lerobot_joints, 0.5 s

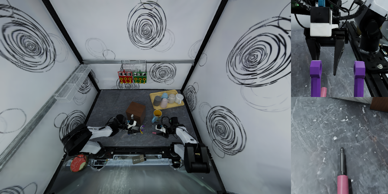R joints -2 63 21 -40 -52 -79, 150 -178 65, 11 78 -62, 99 -16 -2, 39. L joints -42 83 23 44 56 13, 147 -17 161, -16 -98 -14, -99 16 1, 40. Camera -121 -57 892, 64 -1 -77, -1 -100 1
{"right_j1.pos": -1.9, "right_j2.pos": 62.9, "right_j3.pos": 20.9, "right_j4.pos": -40.3, "right_j5.pos": -52.0, "right_j6.pos": -78.8, "right_grip.pos": 41, "left_j1.pos": -41.8, "left_j2.pos": 82.8, "left_j3.pos": 23.0, "left_j4.pos": 43.8, "left_j5.pos": 56.1, "left_j6.pos": 13.1, "left_grip.pos": 42}

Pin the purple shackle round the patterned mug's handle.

{"right_j1.pos": 6.8, "right_j2.pos": 71.3, "right_j3.pos": 13.5, "right_j4.pos": -13.5, "right_j5.pos": -49.5, "right_j6.pos": -65.7, "right_grip.pos": 40, "left_j1.pos": -41.8, "left_j2.pos": 82.8, "left_j3.pos": 23.0, "left_j4.pos": 43.8, "left_j5.pos": 56.1, "left_j6.pos": 13.1, "left_grip.pos": 30}
